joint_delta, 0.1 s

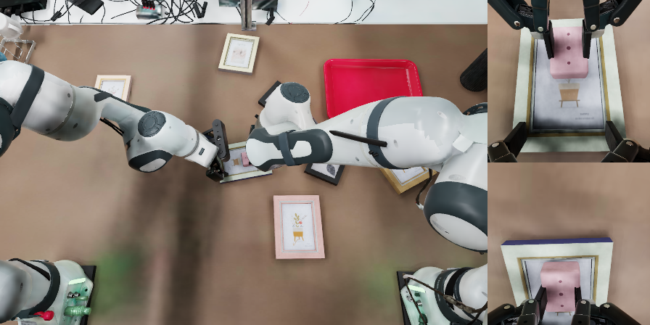R joints 52 33 -2 -114 31 154 102, 397 -15 39, -6 28 -96, -98 -20 0, 35. L joints -12 36 -28 -131 37 183 10, 384 77 19, 8 -41 -91, -98 -20 0, 89. Camera 10 -22 973, 36 3 -93, 2 -100 -3

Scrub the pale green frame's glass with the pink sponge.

R497524490542487477504465 L494507508501500501499500
